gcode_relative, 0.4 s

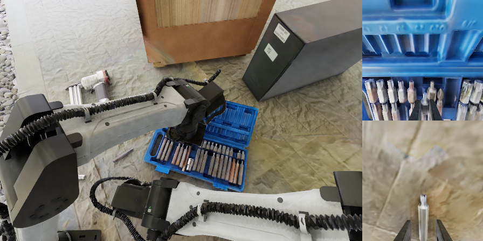R 72 21 20, -1 -1 -100, 84 -55 0, 28. L 279 -26 48, 10 -2 -99, -32 -95 -1, 10. Camera 56 0 566, 49 -2 -87, -2 -100 1

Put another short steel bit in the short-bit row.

T1 G91 G1 X0.0 Y-0.4 Z0.0 A0.0 B0.0 C0.0 S29.3
T2 G91 G1 X-0.4 Y0.1 Z-0.1 A0.0 B0.0 C0.0 S0.0
